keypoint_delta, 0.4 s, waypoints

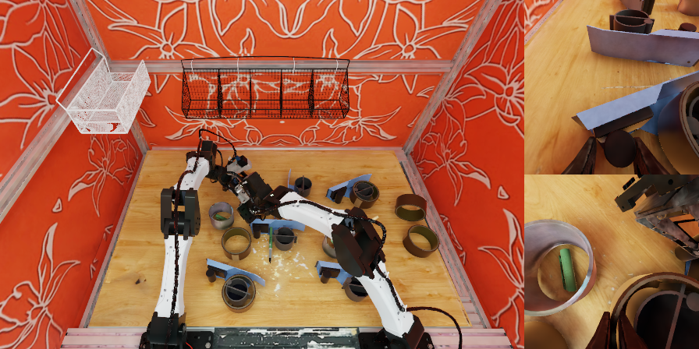R -62 839 536, -43 81 40, 67 -1 74, 9. L -58 848 667, 84 53 8, 10 0 -100, 34. Camera 894, 0 77 64, 100 0 0

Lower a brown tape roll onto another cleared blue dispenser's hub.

R499505500507500505495500492 L499500500497500534503500466
